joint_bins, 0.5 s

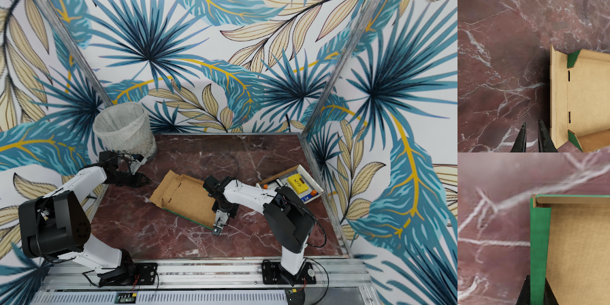R joints 48 107 71 -54 0 -111, 218 -62 25, -3 0 -100, 37 93 -1, 9. L joints 16 96 64 -43 34 28, 355 311 85, 34 -47 -81, -35 -87 35, 10. Camera -38 -64 798, 62 -1 -78, -1 -100 1

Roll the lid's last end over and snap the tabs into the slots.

128 128 128 128 128 128 0 129 150 108 164 137 125 58
